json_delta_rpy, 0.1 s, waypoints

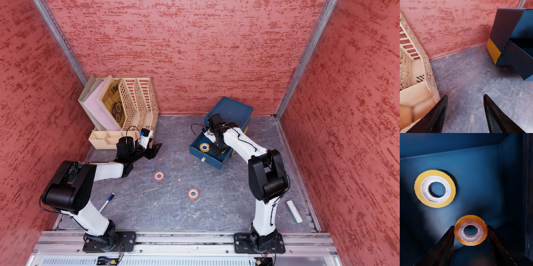R 407 -164 119, 35 -4 -94, 66 -69 28, 52. L 429 169 128, 79 -50 -36, -53 -85 1, 59. Camera -124 -67 881, 64 1 -77, 1 -100 0

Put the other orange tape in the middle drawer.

{"right": {"position": {"x": 2.8, "y": 5.1, "z": -2.6}, "rotation": {"roll": -0.4, "pitch": 0.2, "yaw": 1.0}, "grip": 0.45}, "left": {"position": {"x": -0.7, "y": -0.1, "z": -0.4}, "rotation": {"roll": 0.0, "pitch": 0.1, "yaw": 0.2}, "grip": 0.68}}
